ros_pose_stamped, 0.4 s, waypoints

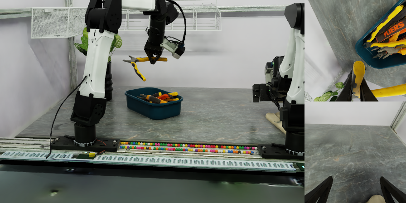R 377 -315 65, 90 3 -43, 3 -100 1, 92. L 396 136 200, 49 13 -86, -87 16 -47, 14. Camera -854 29 394, 96 8 -28, 9 -100 0
right_pose: {position: {x: 0.3765, y: -0.3154, z: 0.0652}, orientation: {x: -0.844, y: -0.018, z: -0.535, w: 0.004}}
right_gripper: {position: 0.0922}
left_pose: {position: {x: 0.3961, y: 0.1355, z: 0.1996}, orientation: {x: -0.638, y: 0.724, z: -0.116, w: 0.236}}
left_gripper: {position: 0.0144}

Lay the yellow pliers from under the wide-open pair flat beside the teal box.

right_pose: {position: {x: 0.3766, y: -0.3155, z: 0.0653}, orientation: {x: -0.844, y: -0.018, z: -0.536, w: 0.004}}
left_pose: {position: {x: 0.3952, y: 0.1352, z: 0.1965}, orientation: {x: -0.636, y: 0.727, z: -0.116, w: 0.232}}
left_gripper: {position: 0.0000}
